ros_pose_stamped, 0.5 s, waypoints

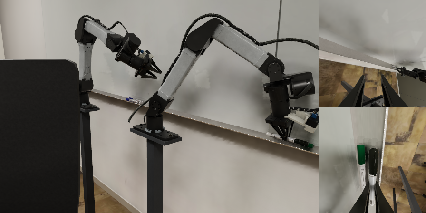R 262 -685 31, 33 -8 -94, -94 0 -33, 13. L 174 -113 199, 77 -38 -50, 10 -71 69, 36. Camera -624 -1083 330, 63 75 -22, 77 -64 0
right_pose: {position: {x: 0.2622, y: -0.6846, z: 0.0310}, orientation: {x: -0.692, y: 0.701, z: -0.148, w: 0.091}}
right_gripper: {position: 0.0128}
left_pose: {position: {x: 0.1736, y: -0.1133, z: 0.1994}, orientation: {x: 0.843, y: 0.204, z: 0.382, w: 0.320}}
left_gripper: {position: 0.0358}

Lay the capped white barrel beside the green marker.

right_pose: {position: {x: 0.2707, y: -0.7013, z: 0.0179}, orientation: {x: -0.692, y: 0.700, z: -0.148, w: 0.091}}
right_gripper: {position: 0.0000}
left_pose: {position: {x: 0.1736, y: -0.1133, z: 0.1994}, orientation: {x: 0.843, y: 0.203, z: 0.382, w: 0.319}}
left_gripper: {position: 0.0357}
